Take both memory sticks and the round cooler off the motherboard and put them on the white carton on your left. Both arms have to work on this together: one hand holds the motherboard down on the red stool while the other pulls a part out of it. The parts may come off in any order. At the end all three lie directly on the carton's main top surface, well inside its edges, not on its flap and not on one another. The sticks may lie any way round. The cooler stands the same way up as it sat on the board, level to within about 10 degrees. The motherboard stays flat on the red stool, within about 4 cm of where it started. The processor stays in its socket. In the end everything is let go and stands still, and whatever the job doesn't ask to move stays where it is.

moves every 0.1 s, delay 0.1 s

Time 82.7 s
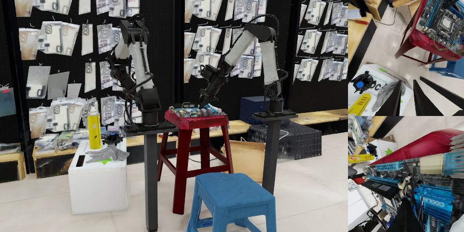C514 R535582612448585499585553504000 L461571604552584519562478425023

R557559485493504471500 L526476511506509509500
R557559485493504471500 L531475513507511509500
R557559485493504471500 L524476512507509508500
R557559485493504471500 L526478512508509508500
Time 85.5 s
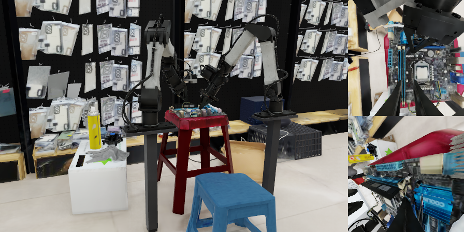C514 R535582612447585499585553504000 L517570613550586508527494404023

R556559485493504471500 L501501509506499504500
R557560485493504471500 L500499510506499503500
R557559485493504471500 L500499509506500503500
R557559485493504471500 L500499508506500503500
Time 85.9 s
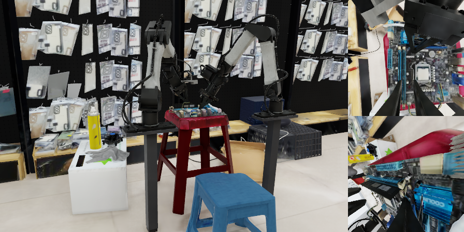C514 R535582612447585499585553504000 L517571613549587508528494404023

R557559485493504471500 L500499508506500503500
R556559485493504471500 L500499508506500503500
R557559485493504471500 L500499508506500503500
R557559485493504471500 L500499508506500503500
R557559485493504471500 L500499506505500503500
R556559485493504471500 L500499505504500503500
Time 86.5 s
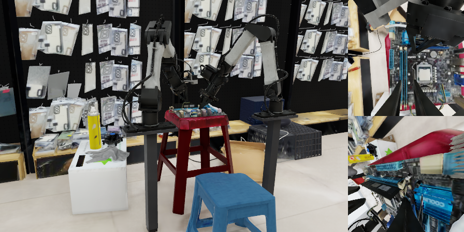C514 R535582612447585499585553504000 L517571614549587510528495404023

R557559485493504471500 L500499504503500503500
R557560485493504471500 L500499504503500502500
R557560485493504471500 L500499504503500502500
R556559485493504471500 L500499504503500502500
R557559485493504471500 L500499504503500502500
R557560485493504471500 L500499504503500502500
R557560485493504471500 L500499504503500502500
R557560485493504471500 L500499504503500502500
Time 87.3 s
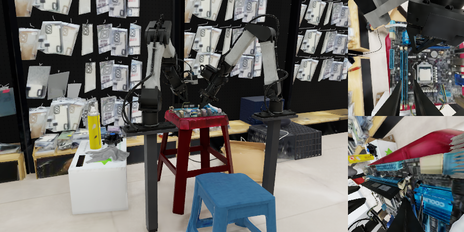C514 R535582612447585499585553504000 L517571615548587510528496404023

R557559485493504471500 L500498503503500502500
R556559485493504471500 L500498502
R557559485493504471500 L499498502
R557559485493504471500 L500498501
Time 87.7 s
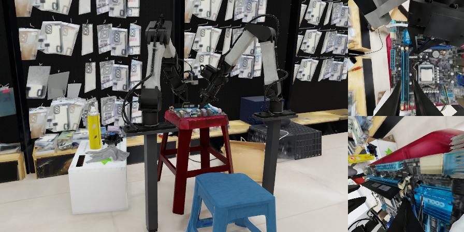C514 R535582612447585499585553504000 L517572615547588511527498404023

R557559485493504471500 L500498501
R557559485493504471500 L500498501
R557559485493504471500 L500501500
R557559485493504471500 L500505499
R557559485493504471500 L500509498
R557559485493504471500 L500512497
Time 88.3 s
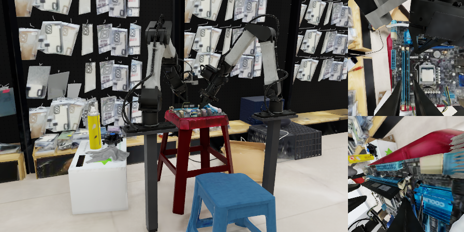C514 R535582612447585499585553504000 L517572615547588512527499404023

R557559485493504471500 L500513498
R557559485493504471500 L500514500
R557559485493504471500 L500514500
R557559485493504471500 L500512500
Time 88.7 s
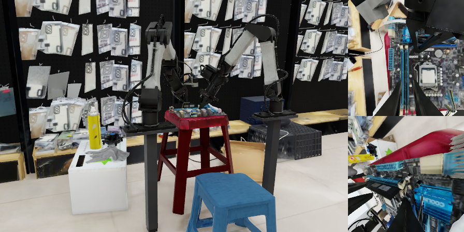C514 R535582612447585499585553504000 L517575615547587513527499404023

R557559485493504471500 L500511499
R557560485493504471500 L500511499
R557559485493504471500 L500513499
R557559485493504471500 L500514498
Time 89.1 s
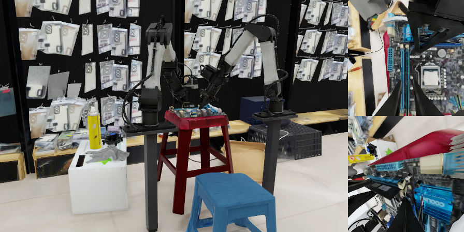C514 R535582612447585499585553504000 L517577615547587513527500404023

R557559485493504471500 L500511498
R556559485493504471500 L500507499
R557559485493504471500 L500505499
R557559485493504471500 L499505499
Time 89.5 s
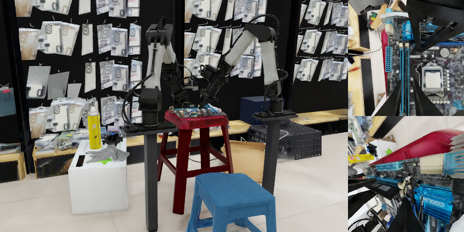C514 R535582612447585499585553504000 L517579615547587513527500404023

R557560485493504471500 L499505498
R557560485493504471500 L499505498
R557560485493504471500 L499505498
R557560485493504471500 L499505498
R557560485493504471500 L499505498
R557559485493504471500 L499505498
R557560485493504471500 L499505498
R557560485493504471500 L499505498
R557559485493504471500 L499504498
R557559485493504471500 L499503498
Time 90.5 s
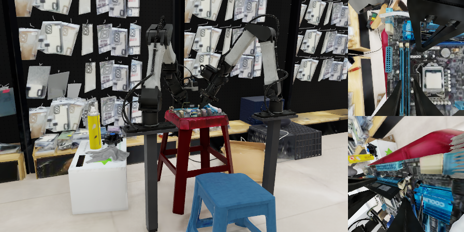C514 R535582612447585499585553504000 L517580615547587513527500404023

R557560485493504471500
R557560485493504471500
R557560485493504471500 L500501499500500500476
R557560485493504471500 L500501499500500500476
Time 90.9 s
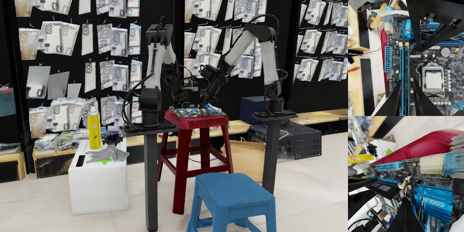C514 R535582612447585499585553504000 L517580615547587513527500404015

R557560485493504471500 L499502498499500500492
R557560485493504471500 L500502498
R557561485493504471500 L500502498
R557561485493504471500 L500502498
R557561485493504471500 L500495501501500499499
R557561485493504471500 L500488504503500499499
R557561485493504471500 L500483507504499498499
R557561485493504471500 L500477510506499498499
R557561485493504471500 L500477509506499498499
R557560485493504471500 L501478509506500498499
R557561485493504471500 L501478509506500498499
R557560485493504471500 L501478509506500498499
R557560485493504471500 L502478509506500498499
R557560485493504471500 L502478509506500498499
R557560485493504471500 L502478508506500498499
R557559485493504471500 L502478508506500498499
R557559485493504471500 L502478509506500498499
R556559485493504471500 L502478509506500498499
R557559485493504471500 L502478509506500498499
R557559485493504471500 L502478509506500498499
R557559485493504471500 L502478509506500498499
R556558485493504471500 L502479508505500498499
R557558485493504471500 L502478507505499497499
R556558485493504471500 L502477507504499497499
R557557485493504471500 L502472510506499496499
R557557485493504471500 L501467512507499495499
R556557485493504471500 L501462515509499495499
R557558485493504471500 L501457518511498494499
R557558485493504471500 L501457518511498494499
R557559485493504471500 L501458518511499494499
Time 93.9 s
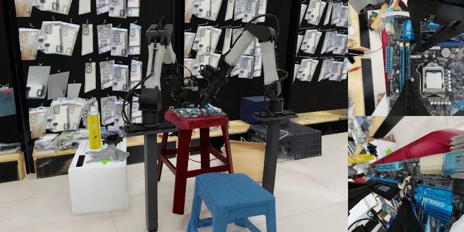C514 R535582612447585499585553504000 L517580615546588514528500404002

R557559485493504471500 L501458518511499494499
R557560485493504470500 L502458518511499494499
R557560485493504470500 L502458518511499494499
R557560485493504470500 L502458518511499494499
R558561485493504470500 L502458518511499494499
R558561485493504470500 L502458518511499494499
R559562485493504470500 L503460518511499494499
R560560485493505469500 L504468518510500494499
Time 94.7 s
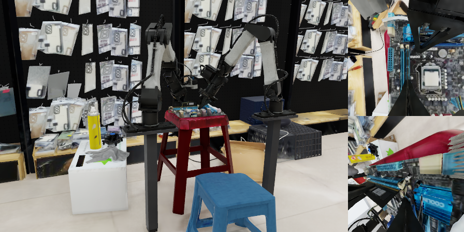C514 R534582612446584499584554504000 L517574617547586517529503404001

R560560484493505469500 L503496507503500497499
R560561484493505469500 L501541489489501502499
R560561484493505469500 L500563481482501504499
R560562484493505469500 L499564481482501505499
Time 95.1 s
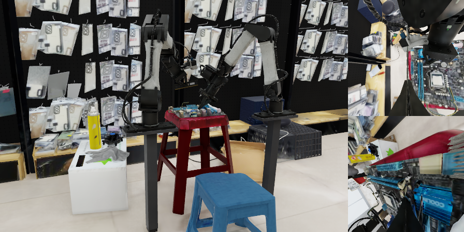C514 R534582612446584499584554504000 L518552625554576535530522407001

R560562484493505469500 L499564481482500505499
R560562484493505469500 L499564481482500505499
R560562484493505469500 L499564481482500505499
R560562484493505469500 L499565481482501505499
R560562484493505469500 L499565481482501505499
R560561484493505469500 L499565481482501505499
R560561484493505469500 L499564481482501505499
R560561485493505469500 L499564481482501505499
R560560484493505469500 L499562481483501505499
R560560484493505469500 L498560482483500505499
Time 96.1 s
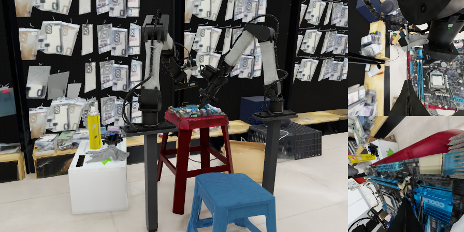C514 R534582612446584499584554504000 L518553625554577534530520407002

R560559484493505469500 L499559481484500505499
R560559484493505469500 L499559481484501505499
R560559484493505469500 L487553478482493504499
R560559484493505469500 L475547476481485503499
R560559484493505469500 L464542474480478503499
R560559484493505469500 L457531477483474503499
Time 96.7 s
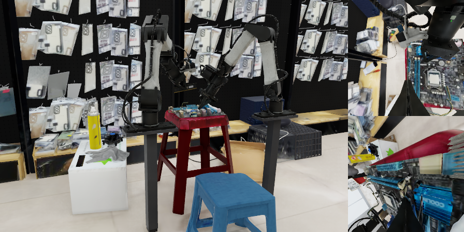C514 R534582612446584499584554504000 L515557622553578533537514408002

R560560484493505469500 L456526481485473502499
R560560484493505469500 L456531482485473501499
R560560484493505469500 L456538482484472501499
R560560484493505469500 L455541483484472501499
